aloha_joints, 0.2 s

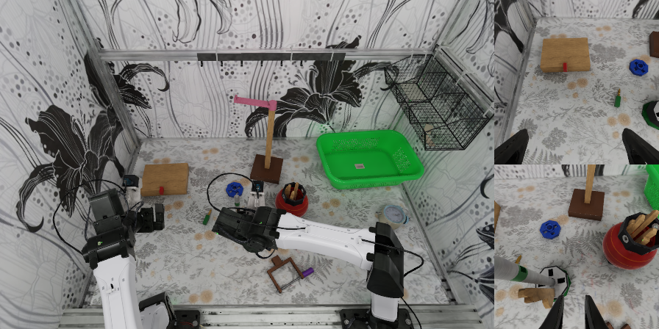R joints 69 108 98 -62 46 69, 255 42 200, 75 -6 -66, -10 -100 -2, 22. L joints 22 48 54 -51 17 15, 245 357 240, 74 0 -67, 0 -100 0, 91. Camera -143 68 919, 63 0 -78, -1 -100 0
[0.380, 0.846, 0.939, -0.887, 0.305, 0.262, 1.00, 1.213, 1.893, 1.709, -1.088, 0.802, 1.207, 0.25]

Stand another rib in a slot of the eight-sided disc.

[0.380, 0.846, 0.939, -0.887, 0.305, 0.262, 0.99, 1.154, 1.880, 1.669, -1.142, 0.844, 1.296, 0.25]
